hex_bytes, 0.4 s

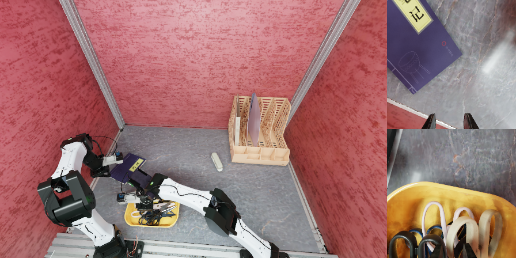R -246 781 266, -48 87 -5, -16 -4 99, 19. L -427 733 400, 16 99 6, 45 -1 -89, 29. Camera 862, 0 72 69, 100 0 0

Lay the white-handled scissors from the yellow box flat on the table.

7FD8008338027FD801C8B800800800800800800ADA
